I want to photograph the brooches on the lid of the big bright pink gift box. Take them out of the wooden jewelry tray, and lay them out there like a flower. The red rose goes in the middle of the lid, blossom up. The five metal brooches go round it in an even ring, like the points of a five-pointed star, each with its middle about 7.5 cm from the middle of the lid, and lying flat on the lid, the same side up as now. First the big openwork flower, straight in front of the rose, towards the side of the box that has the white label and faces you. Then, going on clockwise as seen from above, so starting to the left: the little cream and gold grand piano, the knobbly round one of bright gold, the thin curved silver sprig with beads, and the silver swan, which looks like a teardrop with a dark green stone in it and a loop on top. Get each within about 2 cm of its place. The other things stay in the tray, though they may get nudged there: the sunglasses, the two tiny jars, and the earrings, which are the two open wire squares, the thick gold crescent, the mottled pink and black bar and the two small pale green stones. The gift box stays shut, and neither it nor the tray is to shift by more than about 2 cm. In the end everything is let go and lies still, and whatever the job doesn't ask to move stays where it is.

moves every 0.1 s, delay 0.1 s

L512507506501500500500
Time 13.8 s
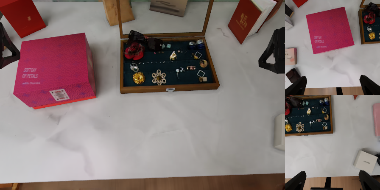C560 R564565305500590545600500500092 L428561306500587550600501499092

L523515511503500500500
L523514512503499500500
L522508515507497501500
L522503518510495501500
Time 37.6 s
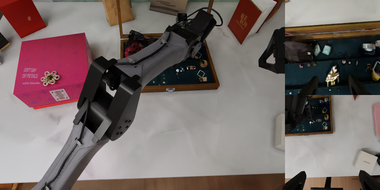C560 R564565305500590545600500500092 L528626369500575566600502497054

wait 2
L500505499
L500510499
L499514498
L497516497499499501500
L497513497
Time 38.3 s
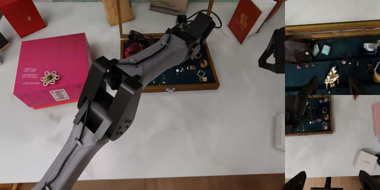C560 R564565305500590545600500500092 L528628369501575566600501497054

L498510498
L497514498
L497516497
L497516497
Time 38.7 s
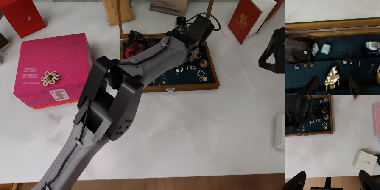C560 R564565305500590545600500500092 L528630369501575567600501497054

L497514497
L497512497
L497510497
L497510497
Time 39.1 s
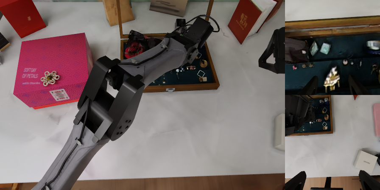C560 R564565305500590545600500500092 L528631369501574567600501497054

L497510497
L497510497
L497509496
L498506497
L499502498
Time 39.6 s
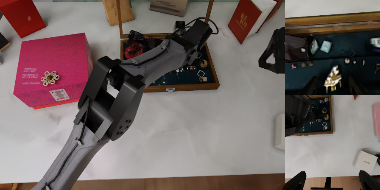C560 R564565305500590545600500500092 L527633369500575566600502498054

hold
hold
L500499500500500499495
L501499500500500499495
L500499499499500499495
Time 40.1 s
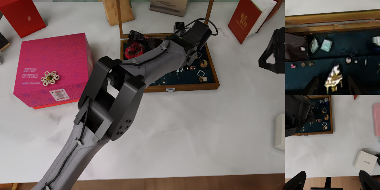C560 R564565305500590545600500500092 L527634369500575566600502498050

L500499499499500500495
L500499499499500500495
L500499499499500500495
L500499499499500500495
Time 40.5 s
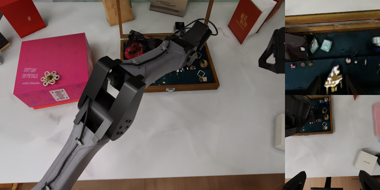C560 R564565305500590545600500500092 L527634369500575566600502498043

L500499499499500500495
L500498499499500500495
L500498499500500500495
L501498500500500500495
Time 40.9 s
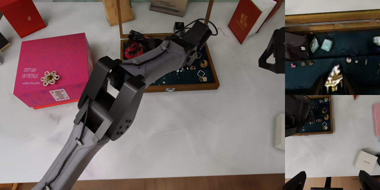C560 R564565305500590545600500500092 L527634369499575566600502499036

L501498500500500500495
L501498500500500500495
L501499501500500499495
L501500501500500499495
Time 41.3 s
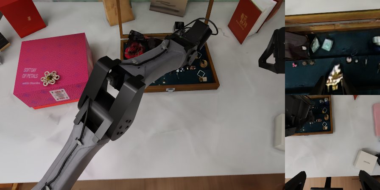C560 R564565305500590545600500500092 L527634368499576566600502499029

L501500501500500499495
L501500501500501499495
L501500501500501499495
L501500501500501499495
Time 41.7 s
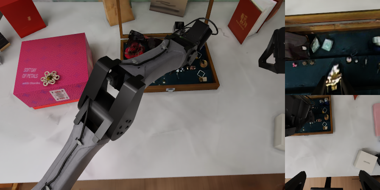C560 R564565305500590545600500500092 L527634368499576566600502499025

L501500500500501500508
hold
hold
hold
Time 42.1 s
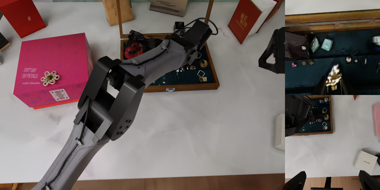C560 R564565305500590545600500500092 L527634368499576565600502498025

hold
L506487506504500497500
L511473512507500494500
L509457511506500494500
L507444509506500495500
L490440500502499498500
L473441491497497501500
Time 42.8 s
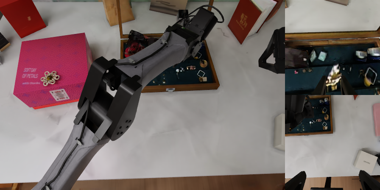C560 R564565305500590545600500500092 L531622372505571570600496498025

L460450484496497502500
L452445486498496499500
L447443488501495497500
L463450495504496496500
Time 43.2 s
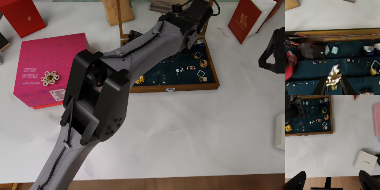C560 R564565305500590545600500500092 L521616367500576565600500500025

L467460495505497496500
L467468493504498496500
L460471489503498496500
L467465496505498496500
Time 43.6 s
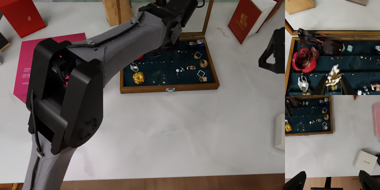C560 R564565305500590545600500500092 L507612363497578562600500505025

L467459498508497495500
L467459496508498495500
L461463491506498496500
L468465495506499496500
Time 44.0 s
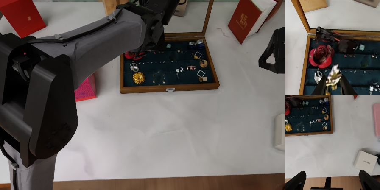C560 R564565305500590545600500500092 L498608361497578563600498508025

L466465496507498496500
L465467493507499497500
L460468489507499497500
L468468494507499497500
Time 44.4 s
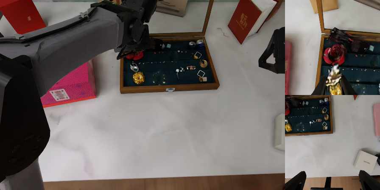C560 R564565305500590545600500500092 L485605358496578563599496512025

L468466495508499497500
L466468494508499497500
L459471488507499498500
L467472492507499498500
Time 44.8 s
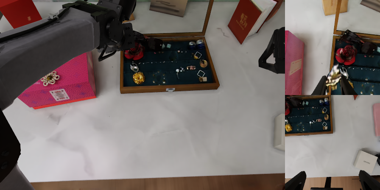C560 R564565305500590545600500500092 L475602356495577564599494514025

L468471493507499498500
L467473492507500499500
L460477488506499499500
L466477491506499500500
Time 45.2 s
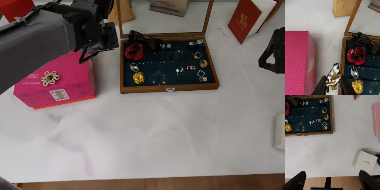C560 R564565305500590545600500500092 L462599353493576564598494518025

L467476491506500500500
L467478491505501500500
L460482487503500500500
L467482490503500500500
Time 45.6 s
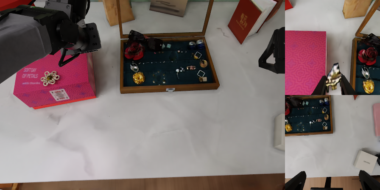C560 R564565305500590545600500500092 L453598351492576564598494520025

L469483488503500501500
L468486485501501501500
L461488482500500502500
L467487484
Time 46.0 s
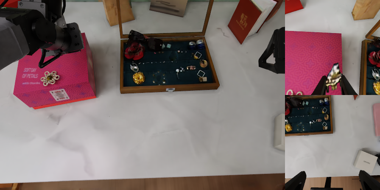C560 R564565305500590545600500500092 L441596349490576564597494523025

L469489483500500502500
L468491481499501501500
L461492479498500501500
L468491481
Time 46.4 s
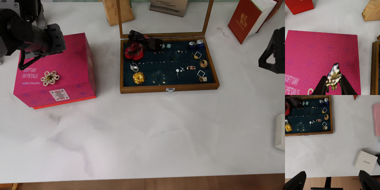C560 R564565305500590545600500500092 L427596346486577562596496528025

L471493481498501502500
L472497481497502501500
L466500479496501501500
L472498482497500501500
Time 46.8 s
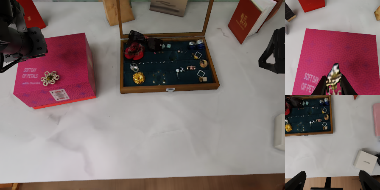C560 R564565305500590545600500500092 L418597344484579559595497530025

L481506484495501500500
L489513487494503499500
L490517489493503499500
L490519490493502499500
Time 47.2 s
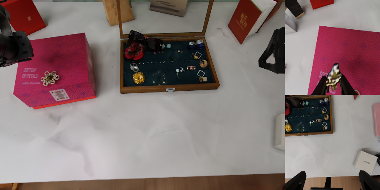C560 R564565305500590545600500500092 L410598341483581556595498532025

L494521491492502498500
L499519492493502498500
L500517492494502498500
L500514492495501498500
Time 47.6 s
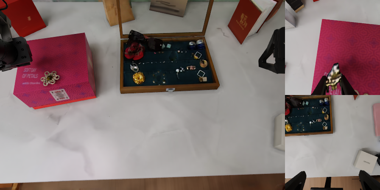C560 R564565305500590545600500500092 L408604340484584551595499531025

L500513492495501498500
L500511492496501498500
L500513492495501498500
L500513492495501498500
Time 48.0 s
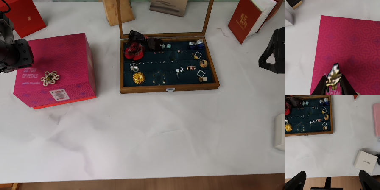C560 R564565305500590545600500500092 L407606340484585550595499531025

L500513492495501498500
L500510492496501499500
L500507492497501499500
L500505492497501499500
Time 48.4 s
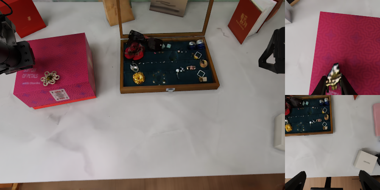C560 R564565305500590545600500500092 L407608340485586548595499531025

L501505492497501499500
L501505492497501499500
L501505492
L501504494
L501501497
